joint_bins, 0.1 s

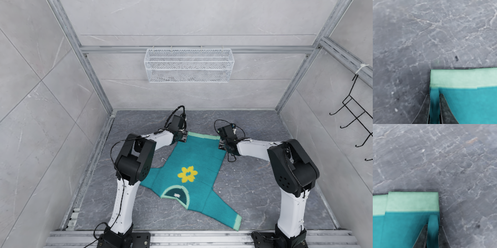R joints 24 118 69 -10 24 33, 458 -174 21, 60 -17 -78, -27 -96 0, 11. L joints -25 131 89 -10 -4 -5, 524 88 18, 60 -20 -78, -30 -95 1, 12. Camera -47 64 799, 64 0 -77, 0 -100 0

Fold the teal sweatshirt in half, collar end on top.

128 125 131 124 127 127 0 127 125 127 126 125 127 0
